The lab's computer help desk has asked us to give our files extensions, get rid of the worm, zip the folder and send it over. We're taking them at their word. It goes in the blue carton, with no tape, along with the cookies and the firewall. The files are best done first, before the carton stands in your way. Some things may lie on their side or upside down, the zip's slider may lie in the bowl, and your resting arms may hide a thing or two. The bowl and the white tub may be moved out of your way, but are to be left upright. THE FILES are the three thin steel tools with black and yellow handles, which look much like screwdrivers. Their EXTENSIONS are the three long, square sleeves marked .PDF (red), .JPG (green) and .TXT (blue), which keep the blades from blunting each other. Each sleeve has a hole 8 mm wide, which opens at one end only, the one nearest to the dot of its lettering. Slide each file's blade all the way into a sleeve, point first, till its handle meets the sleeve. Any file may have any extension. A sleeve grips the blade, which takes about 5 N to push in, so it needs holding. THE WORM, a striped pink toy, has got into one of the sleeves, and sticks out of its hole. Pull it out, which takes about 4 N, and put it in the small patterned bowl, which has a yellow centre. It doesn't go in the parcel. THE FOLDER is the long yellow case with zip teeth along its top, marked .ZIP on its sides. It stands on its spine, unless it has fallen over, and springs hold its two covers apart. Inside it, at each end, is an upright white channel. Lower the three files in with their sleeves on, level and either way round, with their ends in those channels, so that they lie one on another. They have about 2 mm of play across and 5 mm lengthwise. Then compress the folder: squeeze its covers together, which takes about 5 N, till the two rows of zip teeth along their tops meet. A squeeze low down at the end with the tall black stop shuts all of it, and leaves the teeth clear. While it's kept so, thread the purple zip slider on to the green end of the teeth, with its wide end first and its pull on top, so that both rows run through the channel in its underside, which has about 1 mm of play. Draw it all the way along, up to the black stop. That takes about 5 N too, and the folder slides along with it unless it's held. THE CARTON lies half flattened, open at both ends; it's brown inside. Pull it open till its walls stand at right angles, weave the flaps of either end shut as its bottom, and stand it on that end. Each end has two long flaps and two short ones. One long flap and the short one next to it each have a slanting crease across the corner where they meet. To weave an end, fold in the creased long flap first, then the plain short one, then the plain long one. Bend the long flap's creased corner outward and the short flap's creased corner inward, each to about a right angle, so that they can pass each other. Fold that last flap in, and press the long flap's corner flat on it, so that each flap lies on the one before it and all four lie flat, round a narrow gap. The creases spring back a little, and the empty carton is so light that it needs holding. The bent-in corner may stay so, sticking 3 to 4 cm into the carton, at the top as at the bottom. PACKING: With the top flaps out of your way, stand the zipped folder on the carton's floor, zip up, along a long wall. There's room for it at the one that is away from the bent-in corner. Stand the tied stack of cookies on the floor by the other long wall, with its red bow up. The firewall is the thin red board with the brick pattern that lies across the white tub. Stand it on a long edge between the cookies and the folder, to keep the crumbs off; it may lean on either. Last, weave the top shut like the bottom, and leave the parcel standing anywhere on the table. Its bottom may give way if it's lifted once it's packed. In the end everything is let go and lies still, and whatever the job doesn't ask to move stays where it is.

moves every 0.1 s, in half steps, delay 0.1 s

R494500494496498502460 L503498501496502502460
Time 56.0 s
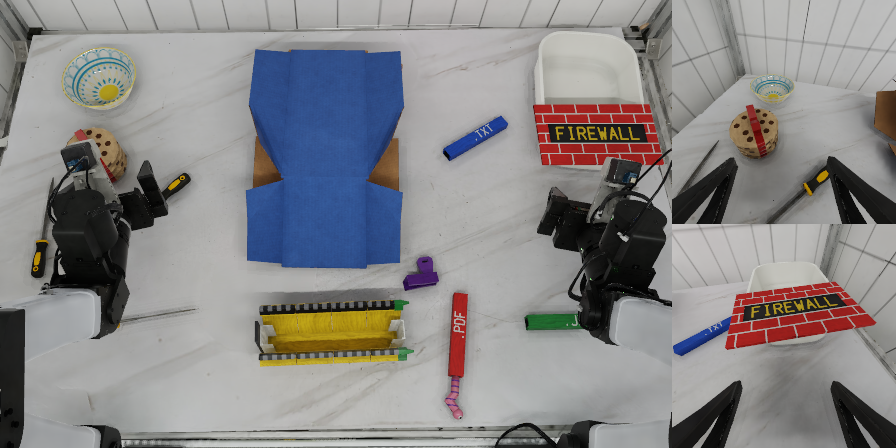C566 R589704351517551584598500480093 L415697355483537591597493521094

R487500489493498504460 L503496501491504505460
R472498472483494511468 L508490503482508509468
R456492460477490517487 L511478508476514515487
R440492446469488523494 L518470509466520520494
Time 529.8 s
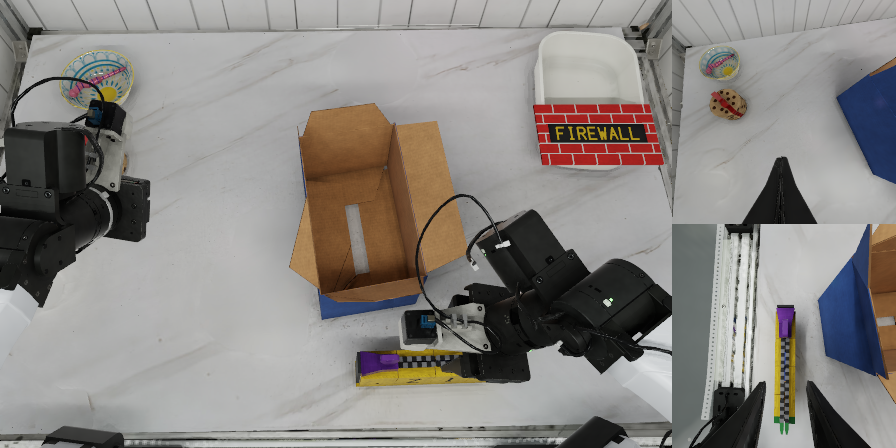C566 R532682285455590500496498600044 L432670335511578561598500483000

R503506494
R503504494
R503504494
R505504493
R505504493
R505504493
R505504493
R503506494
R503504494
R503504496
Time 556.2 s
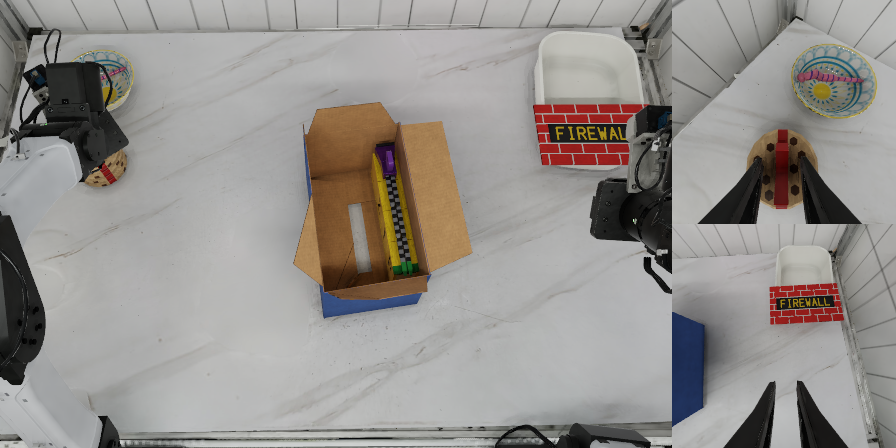C566 R581671335508580560600496493024 L401700369461578549579500562039

hold
L503502501500502500461
L502502499500502500461
L502502499500502500484
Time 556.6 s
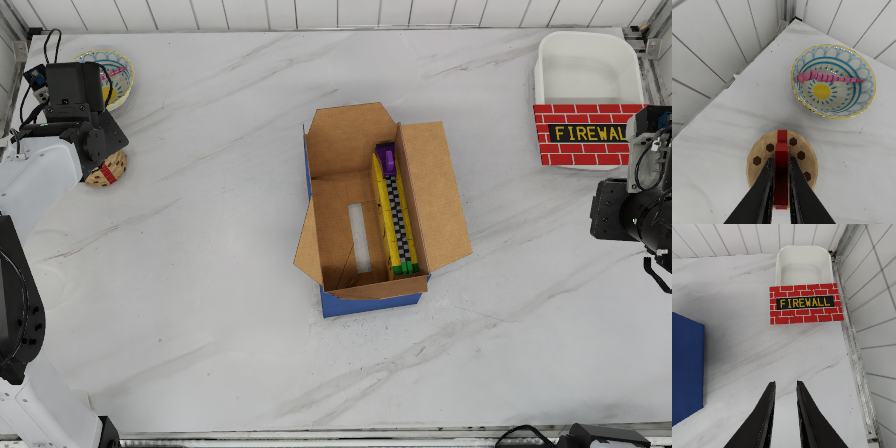C566 R581671335508580560600496493024 L401700370461578550579500562016

L503502501499502498488
L502502499499502498489
L502500499499502498489
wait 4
L502478499
L502454499
L515412494
L526370493
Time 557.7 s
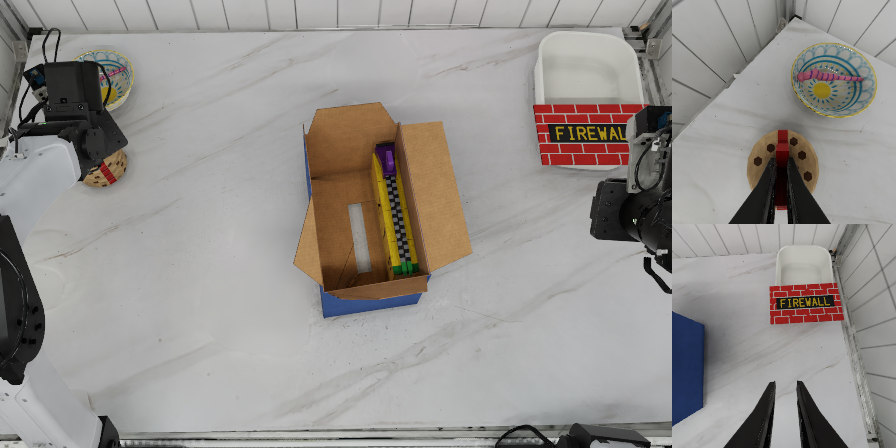C566 R581671334508580560600496493024 L400700369462578549579500561012

L542334494511502499490
L537356494515502499490
L547356486514502497490
L550362478510500497490
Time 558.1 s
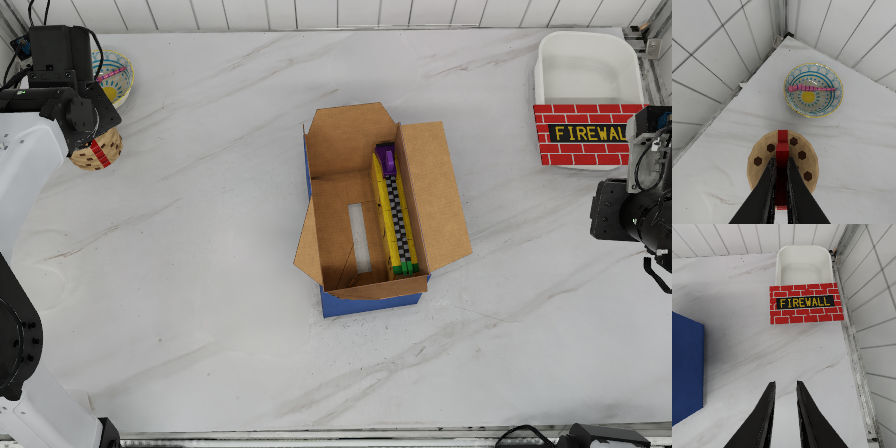C566 R581671334508580560600496493024 L404684369464579549581501559012

L557350479510498497490
L567336473512500496490
L567332464512498498490
L571342454512496498490
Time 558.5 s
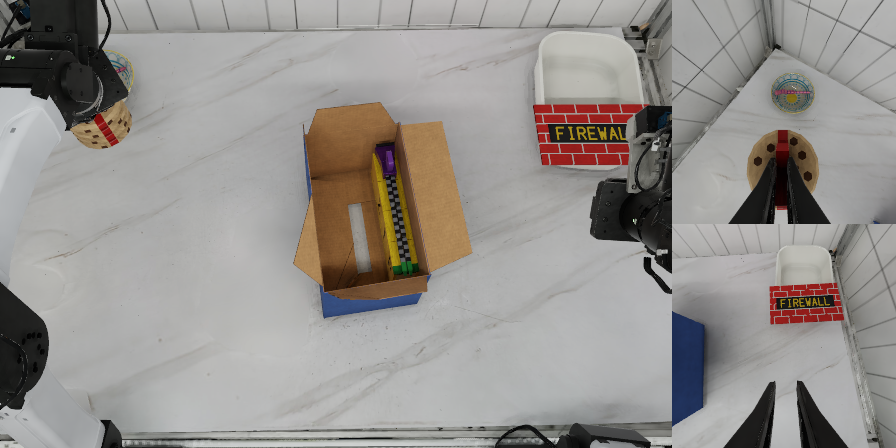C566 R581671334508580560600496493024 L413666369468579552583498556012

L574354447510496497490
L581378444510496497490
L585398446507496496490
L582446450504496498490
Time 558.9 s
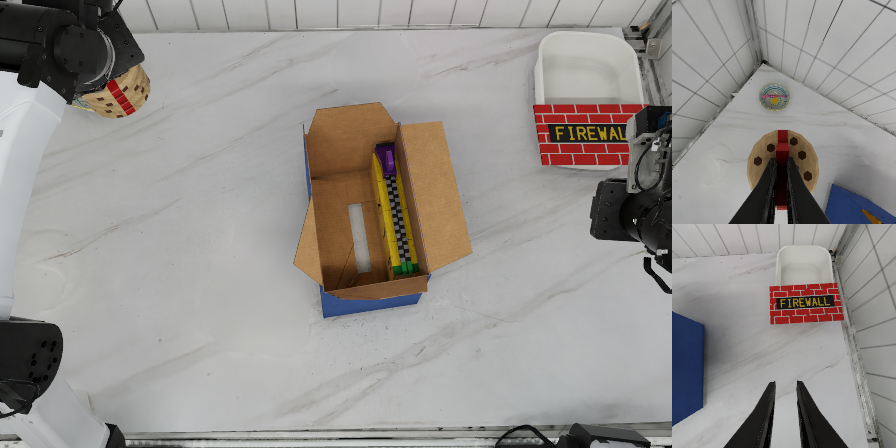C566 R581671334508580560600496493024 L428643364472576559585491552012

L579478453501496497490
L574492456502496499490
L545488469506492499490
L545484474510492497490
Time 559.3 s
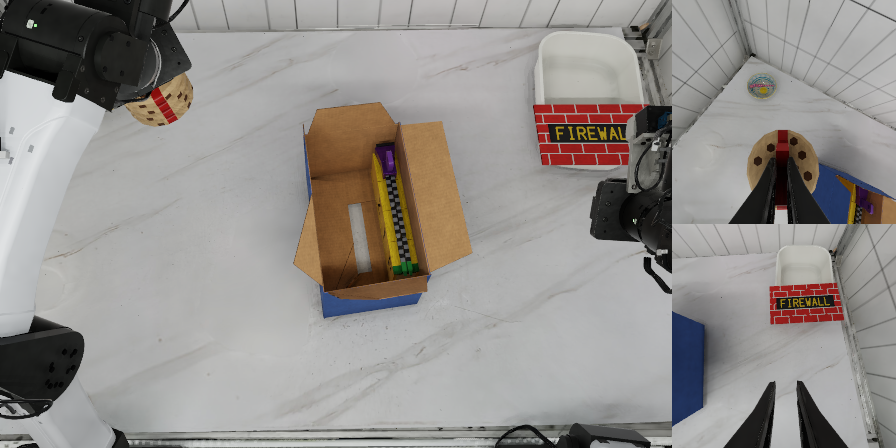C566 R581671334508580560600496493024 L442640358476577559587490548012

L552482475512492498490
L567480469514494497490
L554482474512496498490
L552482475512494496490
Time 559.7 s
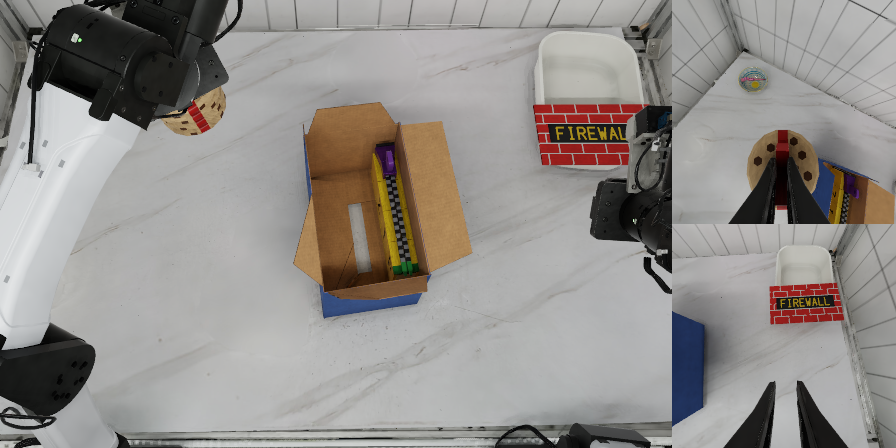C566 R581671334508580560600496493024 L453640355479576561588487546012

L552482475512492496490
L565482473514494497490
L553480481514494497490
L553478481513494495490
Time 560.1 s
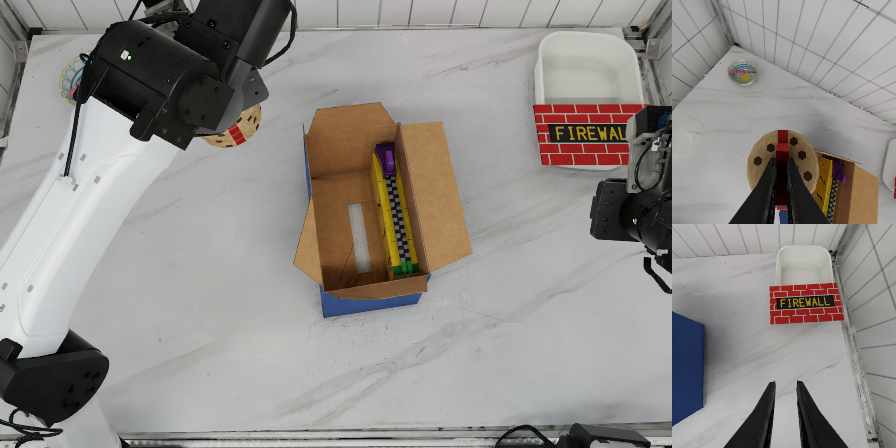C566 R581671334508580560600496493024 L464642351482576563589485544012

L553476481515494494490
L567476476518494495490
L578486468518498495490
L580494471517496493490
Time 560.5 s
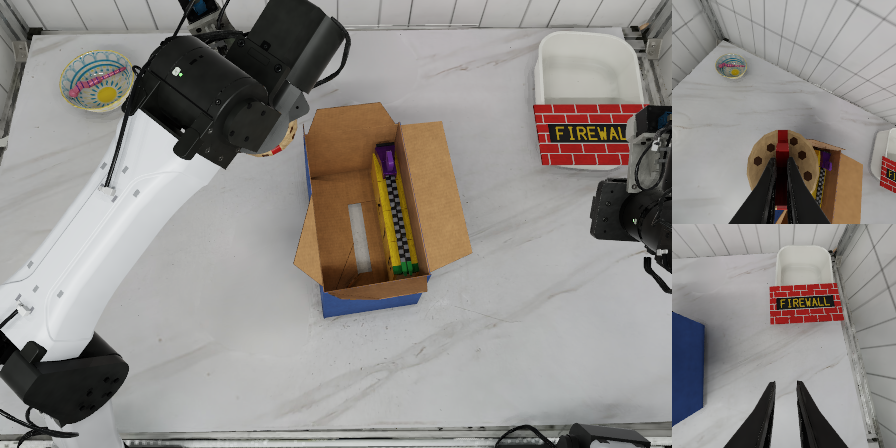C566 R581671335508580560600496493024 L475642347484574565589483541012

L573498475517494493490
L544494488515492494490
L549492490517492493490
L554488487519494492490
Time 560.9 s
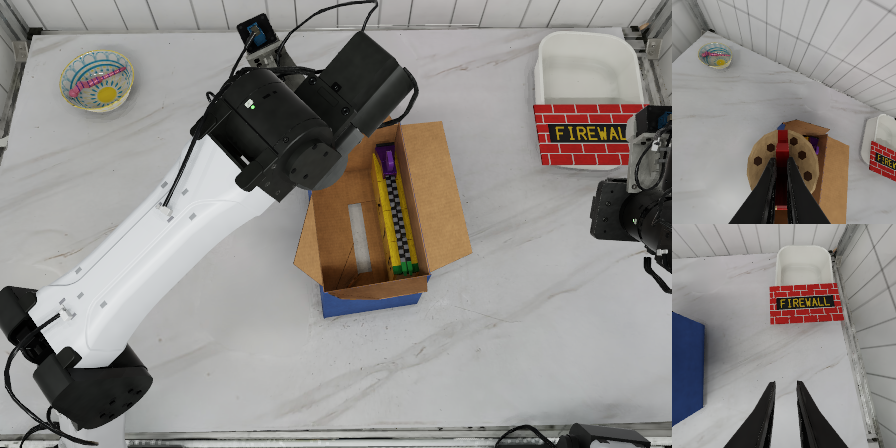C566 R581671335508580560600496493024 L487646343487574566590481538012

L561488486519494492490
L558486485519496492490
L546480489518494491490
L532476492519492492490
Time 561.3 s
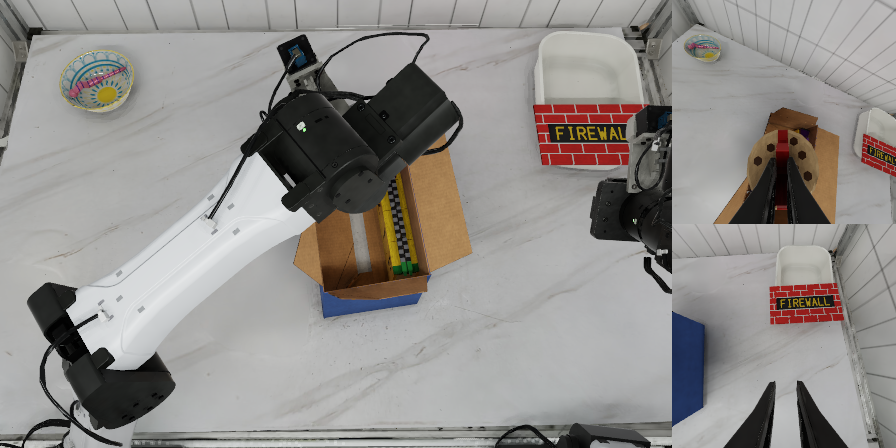C566 R581671335508580560600496493024 L496649340489573568591479536012

L527472495517492493490
L524474494515494494490
L520476494513494495490
L514478493512494498490
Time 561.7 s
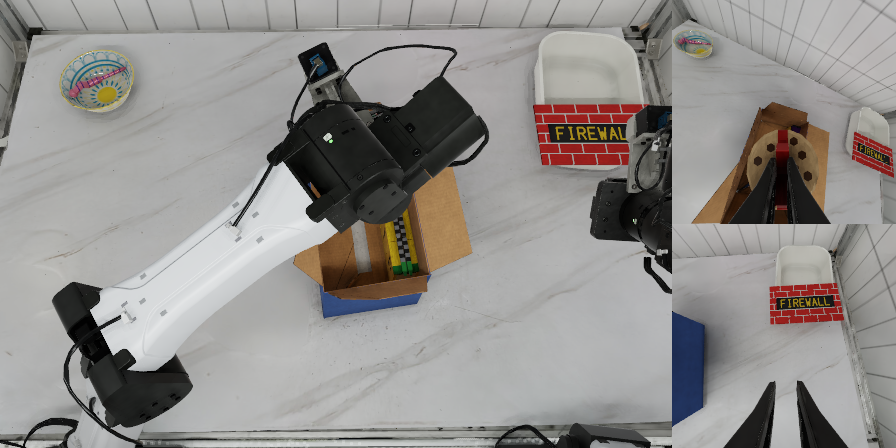C566 R581671335508580560600496493024 L502650339491571570590476536012

L508476494512494498490
L507476492512496498490
L507478492512496498490
L510478493512496498490
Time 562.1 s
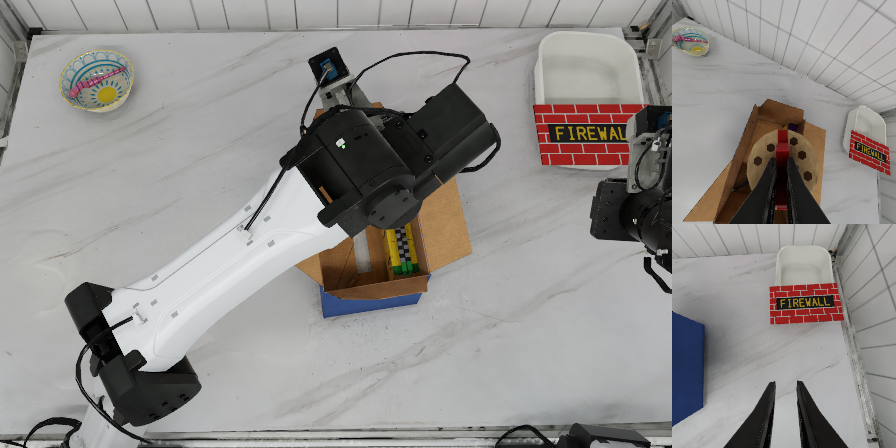C566 R581671335508580560600496493024 L504650339492570571590475535012

L508478494512494498490
L504478495512494498490
L501478497511494499490
L497474499510494497490
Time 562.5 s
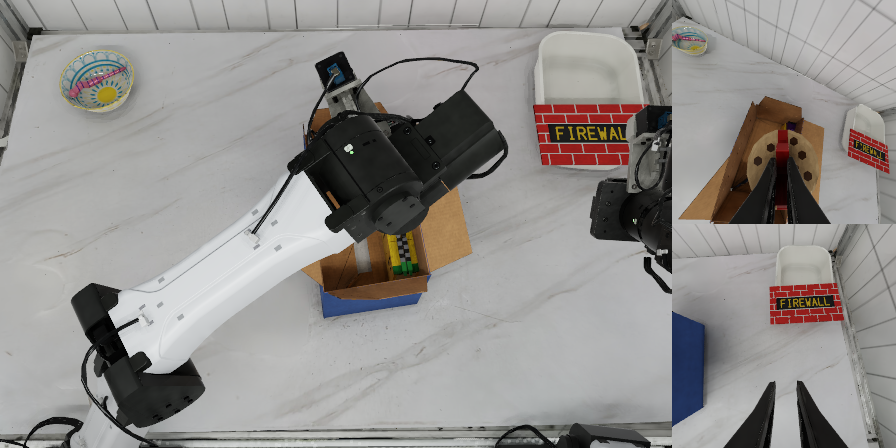C566 R581671335508580560600496493024 L506651338492570571590475535012

L497474499510494497490
L496476497511494499490
L494478497511494499490
L494478497511494499490
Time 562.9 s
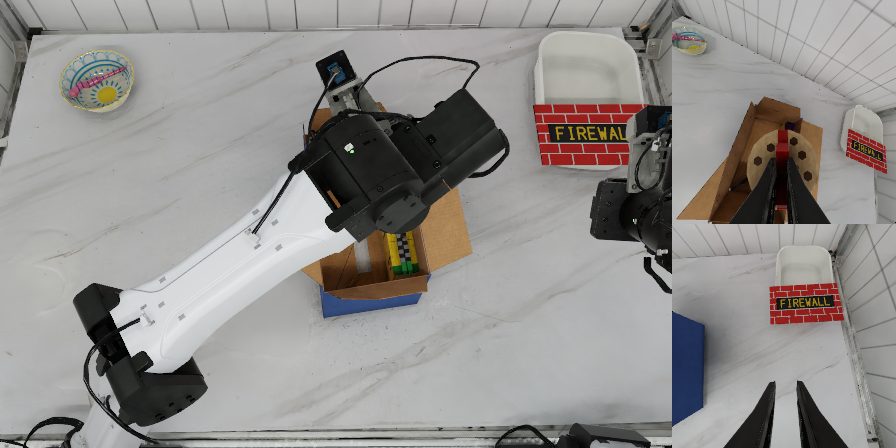C566 R581671335508580560600496493024 L506650338493570571590474535012

L494478497509494500490
L494478497511494499490
L494476497511494499490
L494476497511494499490
L495476496511494499490
L495476496511494499490
L496494497506496503490
L497512499502496508490
L497534499496496514490
L498554501491496518490
L492560497487496523490
L487556493484498522490
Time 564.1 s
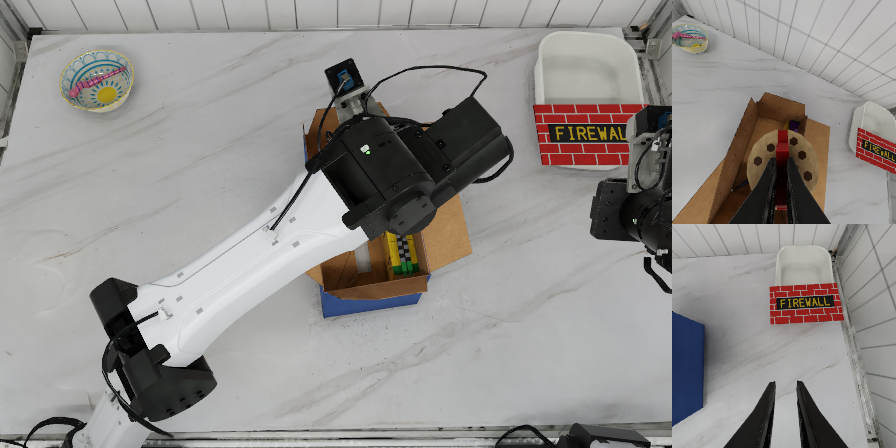C566 R581671335508580560600496493024 L507656339488572569591480536012

L482550491483498523490
L477544492481498524490
L476542492484498522490
L476542492488498520490
